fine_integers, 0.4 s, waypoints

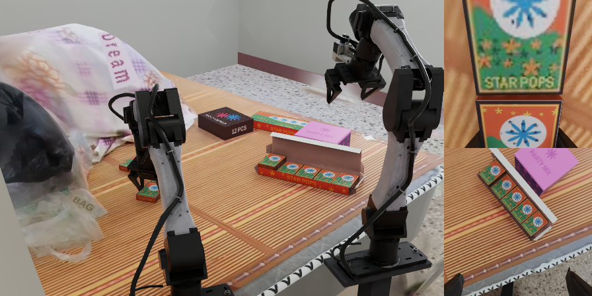R 278 -271 298, 46 1 -89, 1 -100 -1, 92. L 474 192 14, 9 -9 -99, -62 -78 1, 57. Camera -914 468 783, 86 -30 -42, -33 -95 0
27783,-27107,29816,-30377,-79,-7483,9180,47400,19249,1399,29087,-10183,1825,5692

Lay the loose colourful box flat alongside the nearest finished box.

27794,-27108,29830,-30374,-79,-7495,9180,47395,19145,1627,29130,-10162,1838,5576
